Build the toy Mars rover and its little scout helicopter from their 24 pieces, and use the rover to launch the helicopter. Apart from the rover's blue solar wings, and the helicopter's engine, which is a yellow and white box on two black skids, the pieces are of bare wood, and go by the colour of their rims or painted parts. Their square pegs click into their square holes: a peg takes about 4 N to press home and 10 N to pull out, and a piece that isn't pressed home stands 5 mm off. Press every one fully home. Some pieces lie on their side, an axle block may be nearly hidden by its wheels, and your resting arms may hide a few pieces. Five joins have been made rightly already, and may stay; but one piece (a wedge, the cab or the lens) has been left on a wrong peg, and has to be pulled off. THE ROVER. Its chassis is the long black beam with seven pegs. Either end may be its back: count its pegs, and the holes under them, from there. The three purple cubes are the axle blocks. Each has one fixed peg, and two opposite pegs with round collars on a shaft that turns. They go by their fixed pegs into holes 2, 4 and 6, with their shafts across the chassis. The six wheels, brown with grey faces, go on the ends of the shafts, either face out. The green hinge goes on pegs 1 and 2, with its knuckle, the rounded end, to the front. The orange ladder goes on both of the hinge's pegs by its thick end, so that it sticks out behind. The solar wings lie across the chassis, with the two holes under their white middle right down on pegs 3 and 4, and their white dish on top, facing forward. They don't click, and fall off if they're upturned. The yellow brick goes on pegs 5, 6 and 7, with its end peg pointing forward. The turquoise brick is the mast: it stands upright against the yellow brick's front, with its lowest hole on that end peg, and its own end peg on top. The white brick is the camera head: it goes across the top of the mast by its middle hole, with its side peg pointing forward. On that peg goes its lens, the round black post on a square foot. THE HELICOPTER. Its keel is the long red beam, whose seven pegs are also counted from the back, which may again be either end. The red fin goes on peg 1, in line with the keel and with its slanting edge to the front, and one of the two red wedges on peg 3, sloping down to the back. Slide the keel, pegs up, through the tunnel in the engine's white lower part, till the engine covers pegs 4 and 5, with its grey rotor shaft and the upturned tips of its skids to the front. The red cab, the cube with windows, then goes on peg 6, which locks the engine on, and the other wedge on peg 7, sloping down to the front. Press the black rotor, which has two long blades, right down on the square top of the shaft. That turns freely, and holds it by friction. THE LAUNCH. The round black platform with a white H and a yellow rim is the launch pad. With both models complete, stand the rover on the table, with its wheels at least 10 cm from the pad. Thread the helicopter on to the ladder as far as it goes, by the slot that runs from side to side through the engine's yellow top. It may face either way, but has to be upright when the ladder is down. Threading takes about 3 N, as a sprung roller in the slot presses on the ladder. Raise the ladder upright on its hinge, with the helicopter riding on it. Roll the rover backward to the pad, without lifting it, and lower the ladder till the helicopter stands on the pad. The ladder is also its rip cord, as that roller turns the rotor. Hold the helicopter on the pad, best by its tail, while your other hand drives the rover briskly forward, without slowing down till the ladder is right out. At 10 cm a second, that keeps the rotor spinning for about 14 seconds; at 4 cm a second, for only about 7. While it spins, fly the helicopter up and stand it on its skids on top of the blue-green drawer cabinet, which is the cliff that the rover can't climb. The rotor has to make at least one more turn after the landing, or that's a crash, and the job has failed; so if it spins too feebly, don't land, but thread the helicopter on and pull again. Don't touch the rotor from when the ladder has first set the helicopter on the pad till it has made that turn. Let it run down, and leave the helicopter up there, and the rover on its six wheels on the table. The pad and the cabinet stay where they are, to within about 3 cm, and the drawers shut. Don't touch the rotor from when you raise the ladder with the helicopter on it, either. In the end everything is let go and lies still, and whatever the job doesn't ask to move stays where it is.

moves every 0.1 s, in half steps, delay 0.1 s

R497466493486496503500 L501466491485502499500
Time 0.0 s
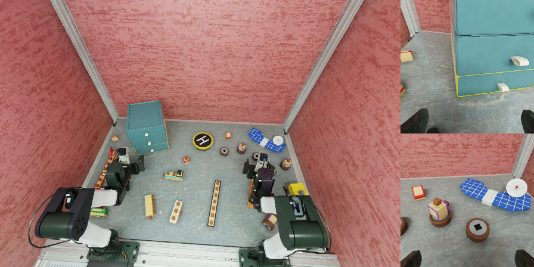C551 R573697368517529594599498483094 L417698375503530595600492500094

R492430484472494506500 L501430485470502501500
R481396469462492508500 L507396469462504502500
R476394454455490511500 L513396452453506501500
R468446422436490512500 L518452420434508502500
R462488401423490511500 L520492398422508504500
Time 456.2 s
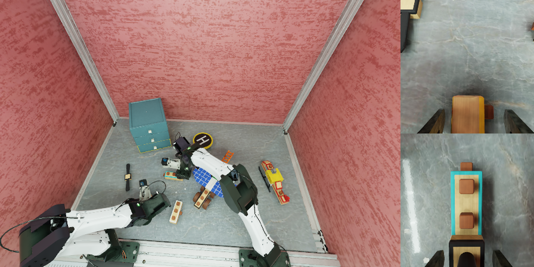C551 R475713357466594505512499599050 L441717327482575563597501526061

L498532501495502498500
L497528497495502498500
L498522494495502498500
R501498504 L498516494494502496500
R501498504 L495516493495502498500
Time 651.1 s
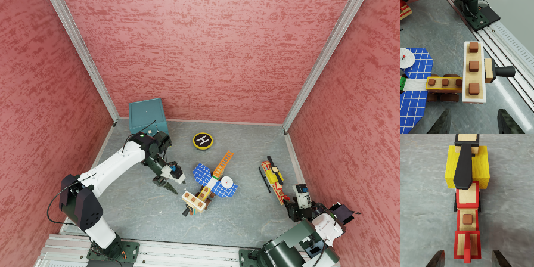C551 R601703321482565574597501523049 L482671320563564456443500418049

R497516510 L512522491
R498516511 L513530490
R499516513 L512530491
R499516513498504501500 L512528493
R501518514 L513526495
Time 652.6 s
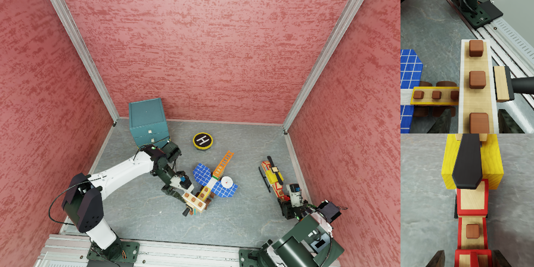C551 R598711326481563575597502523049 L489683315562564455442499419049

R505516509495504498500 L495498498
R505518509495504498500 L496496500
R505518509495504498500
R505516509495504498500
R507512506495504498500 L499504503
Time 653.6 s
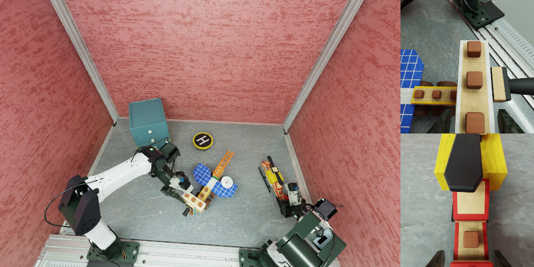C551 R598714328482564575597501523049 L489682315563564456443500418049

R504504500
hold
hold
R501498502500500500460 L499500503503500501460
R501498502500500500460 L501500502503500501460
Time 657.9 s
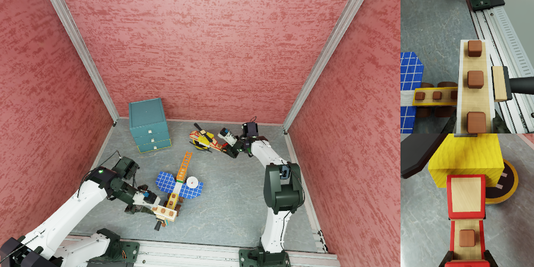C551 R529697386436568535550503587031 L460679302570567477470498405031

R449480528511466506490 L506490498500502494490
R449480518510468509490 L503494501
R458484501508472510490 L503496503
R469486493507478512490 L502498506
R477486490509482512490 L502498506
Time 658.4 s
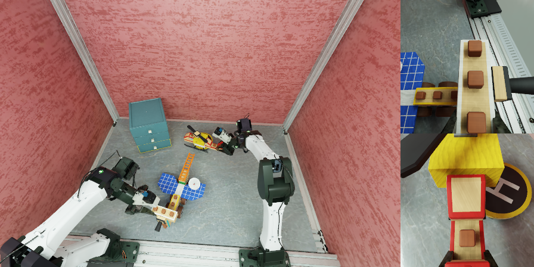C551 R524699389433570526538502593031 L461678301572564475469497405031

R477486492509484512490 L502498506
R477492490506486510490 L502498506
R475492490506486510490 L502498506
R475490490509486512490 L502498506
R477486496509488512490 L501498504
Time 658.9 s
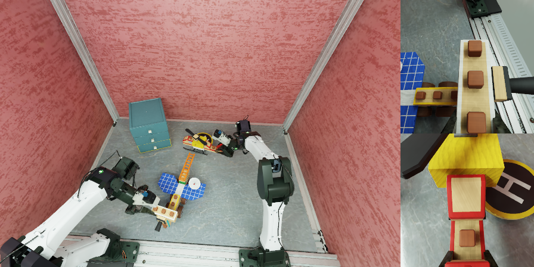C551 R523701387432570523535503594031 L461678301572564475469498405031

R480480499509488512490 L500498504
R482472505510490513490
R482474505509490512490
R482474505509492512490
R482474505509492512490
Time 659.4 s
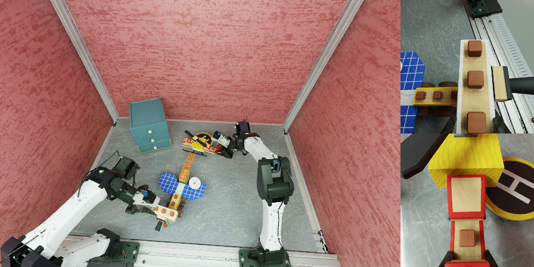C551 R522702386432570522534503594031 L461678301573564475469499405031

R484474504509492512490
R487478505507494508490
R491482504507496506490
R495488504
R498490505
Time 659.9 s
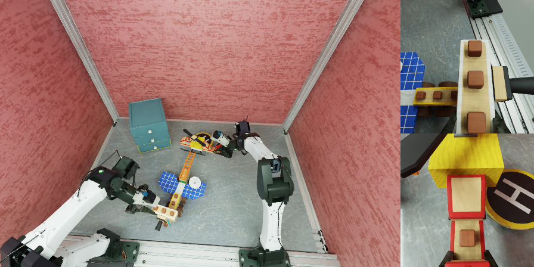C551 R520700386427565522530502595031 L461677301573564476469499405031

R499492503
R501494502
R501494502
R501494502
R501494502
R501496502
R501494502
R501496502
R503496501
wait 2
R501508497 L499508498
R500516494 L497514497499498503490
R500516494 L497514497
R499524487496500500490 L497520497
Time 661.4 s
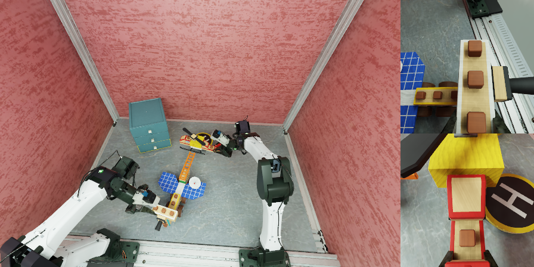C551 R520700387427564523530499595031 L461677301573564476469499405031

R501528485 L497524497
R502532482495500498490 L497528497
R502532482493502498490 L496526495
R502526484 L496528495
R502518489 L497530497
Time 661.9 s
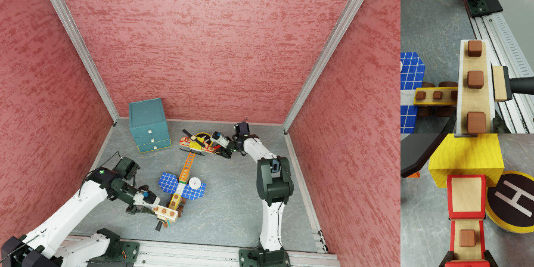C551 R520702386427564523529500596031 L461679301573564476469499405031

R503516490 L497532497
R503516490 L495528493
R503516490 L494524490
R503514490 L493522488493500505490
R502508495 L493520488493500505490
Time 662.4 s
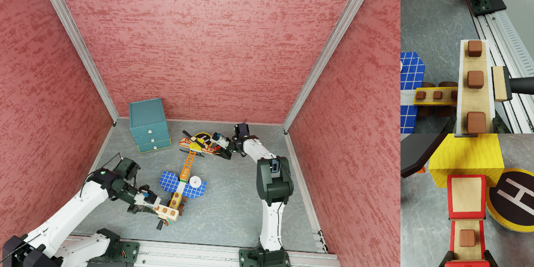C551 R520703385427565522530501595031 L462680303573564477469502405031

R501502497 L495520487493500505490
L495518487493498505490
L495514487493498505490
L495508491493498505490
L495506493493498505490
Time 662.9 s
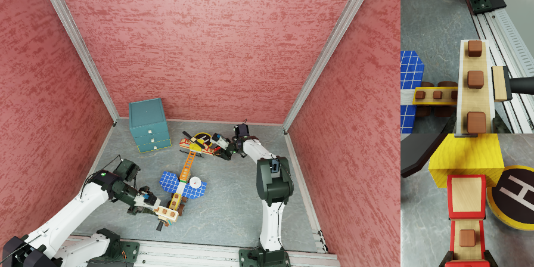C551 R520704385427565522530502595031 L461682302573564478469502405031

L495506493493498505490
L496506495493498505490
L496506495495498504490
L497506497
L497506497
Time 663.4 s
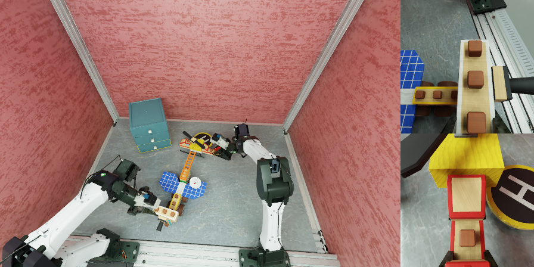C551 R520704385427565522530502595031 L461682302573564478470501405031

L497506497
L497504497
L497504499
L497504499
L497504499
L497504499
L497504499
L497504499
L498504501
L498504501
L498504501
R495502498502498499490 L498504501
R490502495503496501490 L498504501
R483502496 L498504501
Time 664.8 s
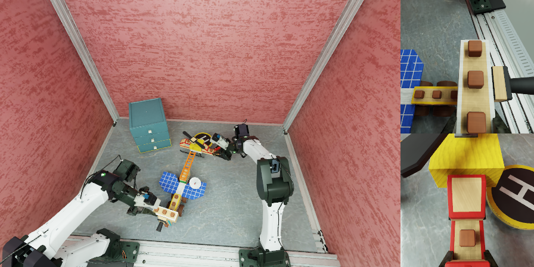C551 R520704385427565522530502595031 L461682302573564477470500405031

R484502498503496501490 L498504501
R489500500 L498504501
R494498502 L498504501
L498504501
L498504501
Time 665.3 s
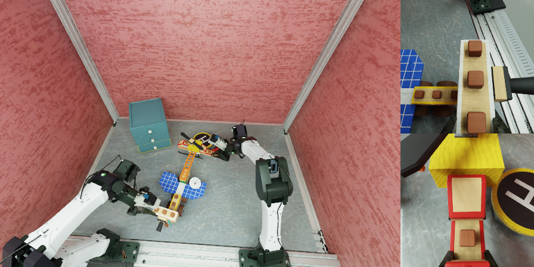C551 R517704384427565521528501596031 L461682302573564477470500405031

L498504501
L498504501
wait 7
R497500493
R496500484
R496500484
R493496483
R492494486
R492496486
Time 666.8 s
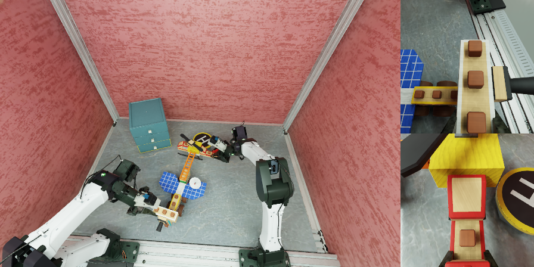C551 R517705381427565521528501596031 L461682302573564477470500405031

R492496484
R492498486
R494498485
R496498491
R499498496
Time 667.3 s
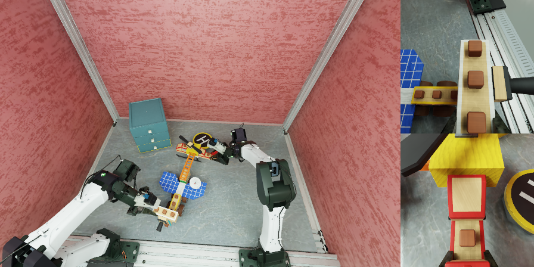C551 R515704378426564521528501596031 L461682302573564477470500405031

hold
hold
L499500496
L499500496
L499500496
hold
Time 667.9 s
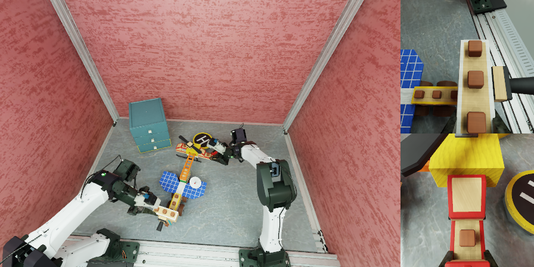C551 R515704378426564521528501596031 L461682302573564477470501405031

hold
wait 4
R502506493497492499490 L499500503502500499490
R501508487495484498490 L502498510506500498490
R491512465493482498490 L504496516510500498490
R483516446492482501490 L506496521514500497490
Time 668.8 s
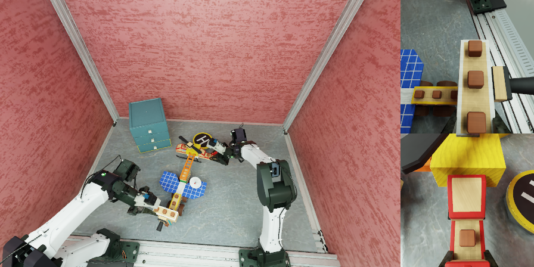C551 R515704377427565520526500596031 L461682302573564477470501405031

R479520435488486502490 L508496525516500496490
R477520425488488502490 L506494528518500495490
R477518425487488501490 L506494528518500495490
R479520429487490501490 L506494528516500496490
R477520423486494501490 L507496529518500495490
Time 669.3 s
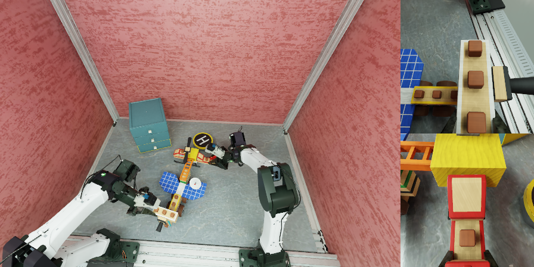C551 R513704370426565518523499597031 L461682301573564476469499405031

R474520416486496501490 L509496533519500495490
R471520415486498501490 L509496535521500494490
R473518425488498502490 L510496537522500496490
R480516443490500502490 L510496537522500496490
R484516455491500499490 L510496537522500496490
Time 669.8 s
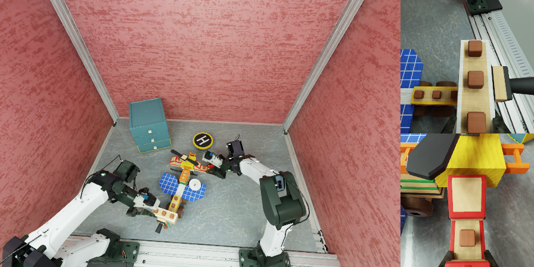C551 R509704357426565517524502597031 L461682300573564475469498405031

R490516468491498499490 L510496537522498496490
R491516471491496499490 L510496537522498496490
R493512483494496500490 L508498531518500495490
R496510491496496500490 L508498525516500496490
R499508498497498499490 L506498521512500498490
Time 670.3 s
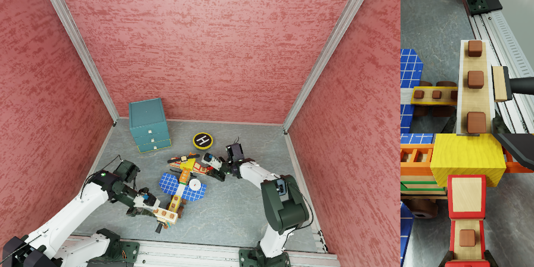C551 R509704356427565519527502596031 L461682300573564475469498405031

R501506502498500501490 L507500517510500498490
R503504507500500500490 L504500516508500499490
R505502513502502499490 L503500514506500500490
R507500517 L504502509504500500490
R505498519504502500490 L503502507
R505498518 L503500507
R502498516 L504502509
R502498516 L504502509
R502498516 L504502509
R502498516 L504502509
R502498516 L504502509
R502498516 L504502509
R502498516 L503502507
R501500514 L504502509
R502502510 L503500507
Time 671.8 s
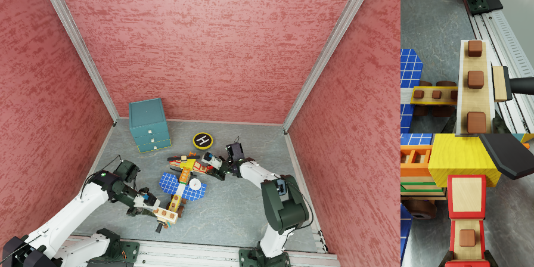C551 R509704358427565521527500596031 L461682301573564476469499405031

R499506503
R499506498
R499506496 L499500496
R498504494 L499500496
R498504494 L499500496
R498504494 L499500496
R498504494
R498504494 L499500496
R500504496 L499500496
R500504496 L499500496
R500490494513500495490 L499500496
R499478492529498491490 L499500496
R503468492542500486490
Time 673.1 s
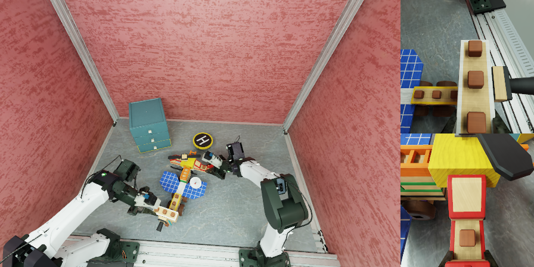C551 R510704359427564524528496596031 L461682302573564477469501405031

R502456489550500485490 L499500496
R499448487554498483490 L499500496
R499450486554498483490
R497456482554498483490
R496458480552498484490
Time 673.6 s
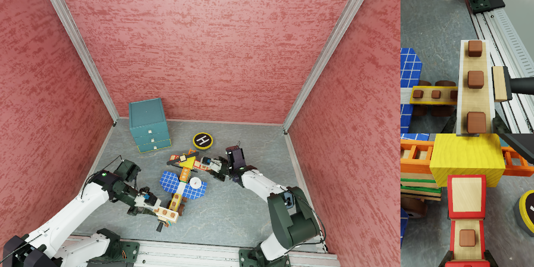C551 R510698358433562541527468591031 L461683301573564476469500405031

R495462476552496484490
R494466472551496482490
R494468468551496482490
R493472466551496482490
R493476464550496480490
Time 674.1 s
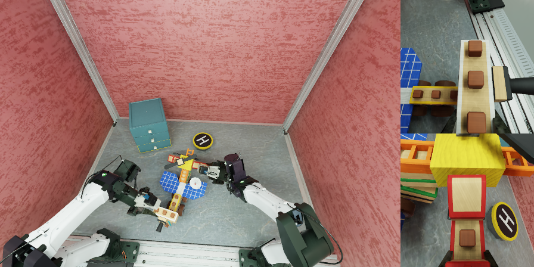C551 R509690355439551561521436574031 L461683301573564476469499405031

R494480464550498480490
R494482464550498480490 L500500506
R496486463550498479490 L500500506
R496490461550498479490 L501500508
R497494460549500477490 L501500508
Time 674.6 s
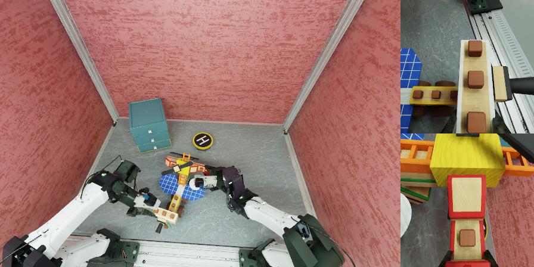C551 R507686350442537573514416553031 L461682300573564475469498405031

R500494461550502479490 L502500510506500500490
R500498461549502477490 L502500510506500500490
R501502463547502477490 L502500510506500500490
R502506467541504480490 L502502510506500500490
R504512473533504481490 L502502510506500500490
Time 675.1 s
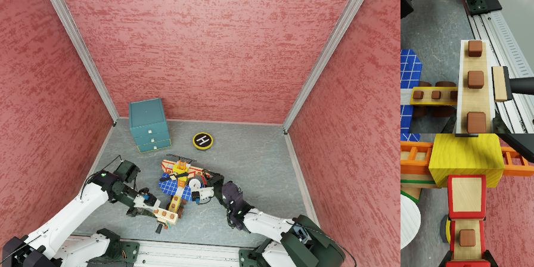C551 R504682343444517581505403524031 L461682300573564475469497405031

R508514482521506483490 L502502510
R508516482519506484490 L502502510
R509518479519506484490 L502502510
R508520477522506485490 L502500510506500500490
R509520479520506486490 L502500510506500500490
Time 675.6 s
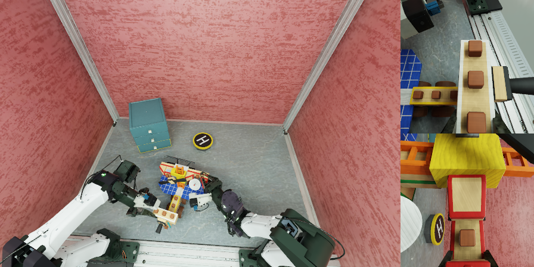C551 R503681340444505583499400505031 L461682300573564475469497405031

R511520485515506488490 L502500510506500500490
R513520490506506489490 L502502510506500500490
R514520492500506489490 L502500510506500500490
R515522494498506490490 L501502508506500500490
R515522494496506491490 L501502508
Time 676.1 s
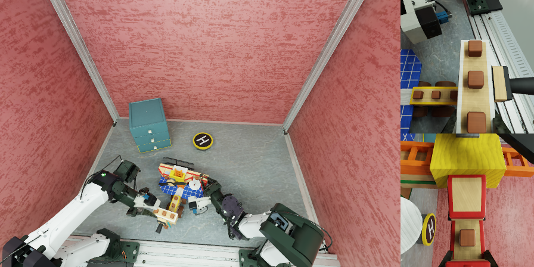C551 R502681339444500583497400498031 L461682300573564475470497405031

R515522494496506491490 L500502506
R514522497495506493490 L500502506
R512522498495506493490 L500502506
R510522498495504493490 L500502506
R509522501495504493490 L500502506
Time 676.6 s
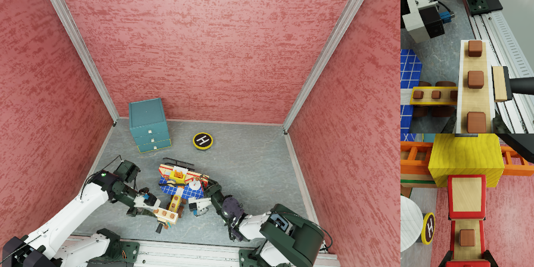C551 R503681337444499583497400496031 L461682300573564475470498405031

R507520502495504493490 L500502506
R508520503495504493490 L500502506
R508520503495504493490 L500502506
R507520502495504493490 L500502506
R507520502495502493490 L500502506
R505520502495502493490 L500502504
R505518502495502493490 L500502504
R502516499495500493490 L500502504
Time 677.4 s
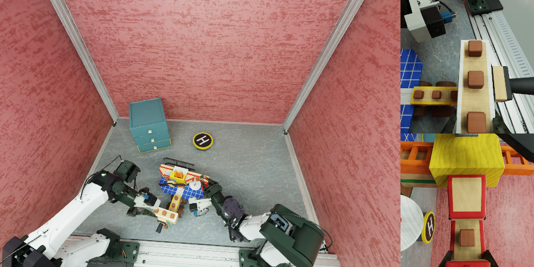C551 R503681337445499583497400496031 L461682300573564475470498405031

R502514499496500495490 L500502506
R502514499496500495490 L500502506
R500514500496500495490 L500502506
R500514500496500495490 L500502504
R500514500496500495490 L500502504
R500514500496500495490 L500502504
R500514500496500495490 L500502504
R500514500 L500502506
R500512500 L500502506
R500512500 L500502506
R500506500499500498515 L499500503502500499490
R500500500500500500515 L500500500500500500490
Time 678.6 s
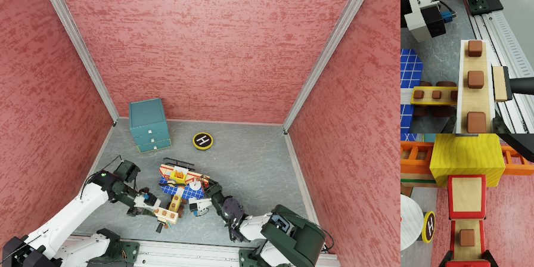C551 R503681337445499584496400497031 L461682300573564475470498405031

R500498500500500500514
R489464500508496514500
R487464499508494516500
R485464499507494517500
R485464499507494517500
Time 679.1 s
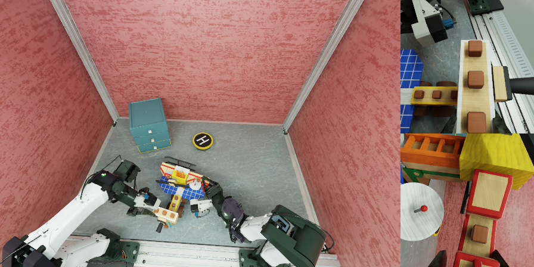C551 R505686337448506585489401500046 L461682301573564476470498405031

R485464499507494517500
R487464501507494517500
R487466501506496515500
R489468500506496515500
R490470502507496512500
R494472502506498510500
R496472500508498510500
R496474500507498508500
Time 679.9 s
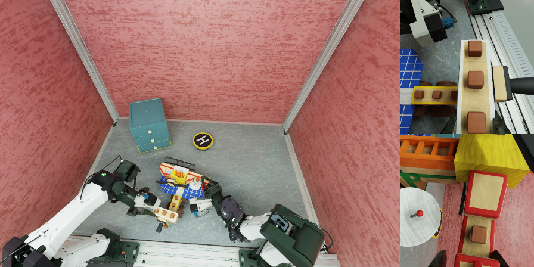C551 R504685337447505584491400500046 L461682301573564476470498405031

R498474501507498508500
R498476501507500508500
R498478501507500506500
R498480501507500506500
R501484502504502505500
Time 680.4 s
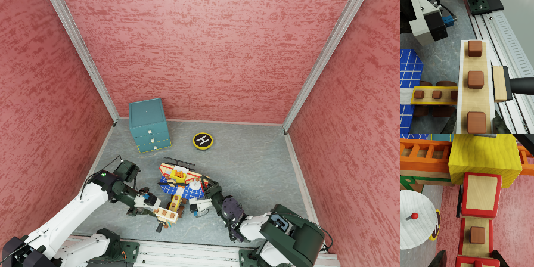C551 R503684337445503584493400499046 L461682301573564476470498405031

R501486502
R501488502
R501488504
R501490502 L499500496
R501492502 L499500496
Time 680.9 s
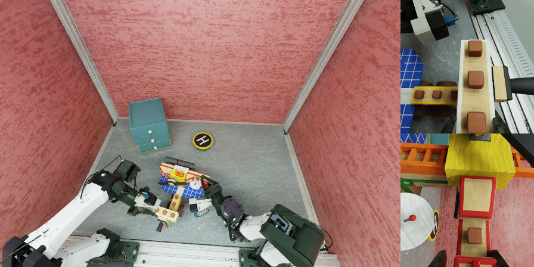C551 R503683337445502584494400498046 L461682301573564477470500405031

R501494502 L499500496
R503496501 L498500494
L499500496
L499500496
L499500496
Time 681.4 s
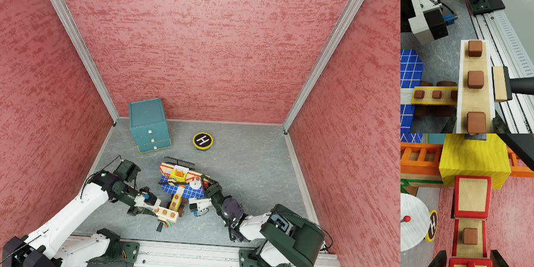C551 R503682337446501584495400498046 L461682301573564476470500405031

R529500493500500500513 L499500496
R556500485500500500513 L498500494
R577506477499498498507 L499500496
R579520471496496495500 L499500496
R552528497493486492500 L504500520
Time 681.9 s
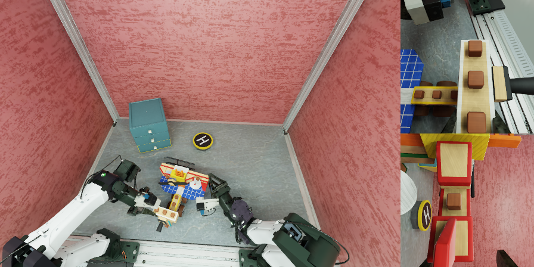C551 R515678336450495586498400493058 L461682301573564476470500405031

R526534524490476491500 L508500544501500502490
R509538546487470490500 L515496565
R495530549489462494500 L520498578506502500490
R490510545494458500500 L520498580510502498490
R491504542496458501500 L519500576508502499490
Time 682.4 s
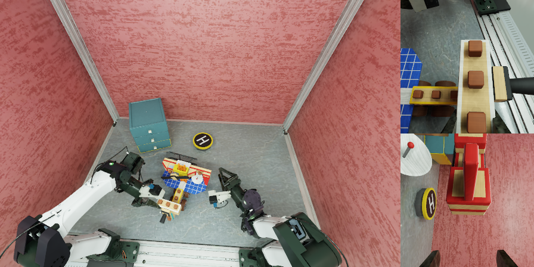C551 R524682346445501584495400498058 L464682310573564474470496405031

R490504540497458503500 L517500573506502500490
R493506542496458501500 L518500574506504500490
R496508545494460502500 L519500576506504500490
R500510543494460500500 L518502574506504500490
R501516542492462501500 L518502574506504498490
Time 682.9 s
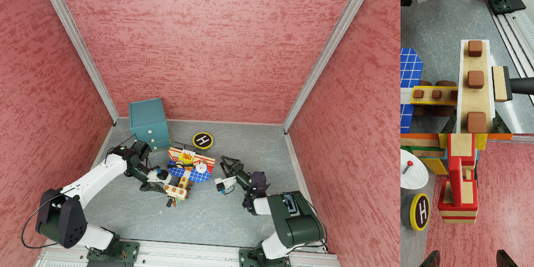C551 R526679360431498573498400496058 L468682324572564474469497405031

R504522543489464500500 L517502573
R504528539487466501500 L516500569
R502530533485470499500 L514500559
R501534525483474500500 L510502548
R500536511483480500500 L503502531
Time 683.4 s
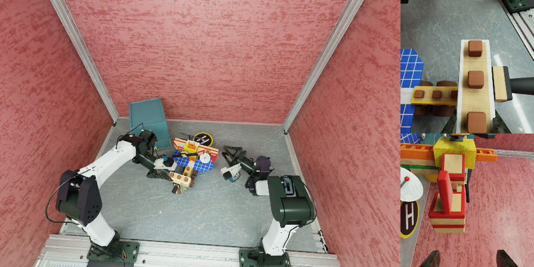C551 R529677372420496559499400492058 L473682339573564475467500406031

R501538508481482501500 L503502525
R504538509481486501500 L503502525498502501490
R505534513483488500500 L503502529
R506534515483490500500 L503502531
R505536513483490500500 L502502527
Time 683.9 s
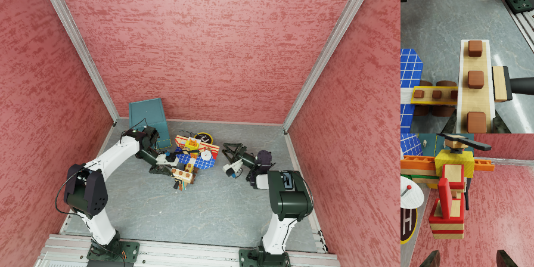C551 R529677375416496554500400492058 L474682342572564474467499406031

R505538513481490501500 L502502523
R508538514481490501500 L503502525
R505538509481492501500 L501502519
R504538505483494500500 L499502515
R502538499483496500500 L497502510
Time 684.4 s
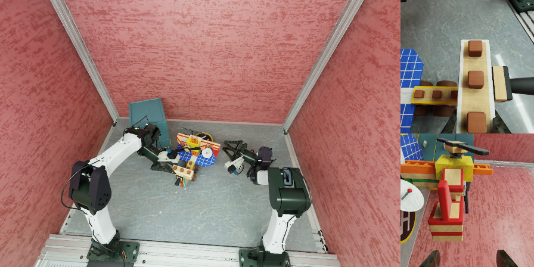C551 R530677378414496550500400493058 L475682345572564474466499406031

R502536499483496500500 L497502510
R502536499483496500500 L497502510
R502536499483498500500 L497502510
R503530501486498501500 L496502506
R503520501491500499500 L496502501
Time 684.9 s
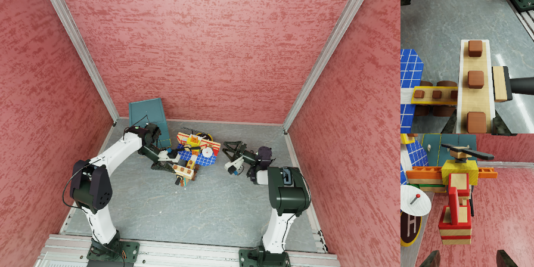C551 R530680377413499549500400497058 L475682346572564474466500406031

R502510499 L496502501
L496502501
hold
hold
hold
